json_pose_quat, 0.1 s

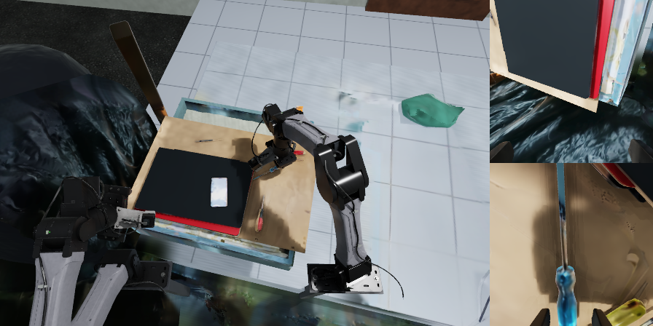R 378 -131 27, -1 -1 -100, 89 45 -1, 35. L 150 306 181, 49 -7 -87, -86 12 -50, 92. Camera -100 -36 914, 47 2 -88, 2 -100 -2
{"right": {"position": [0.378, -0.131, 0.027], "rotation": [0.002, -0.522, -0.853, 0.005], "gripper": 0.035}, "left": {"position": [0.150, 0.306, 0.181], "rotation": [0.168, -0.635, 0.728, -0.196], "gripper": 0.092}}

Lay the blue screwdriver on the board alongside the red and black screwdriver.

{"right": {"position": [0.372, -0.127, 0.018], "rotation": [0.003, -0.519, -0.855, 0.006], "gripper": 0.034}}
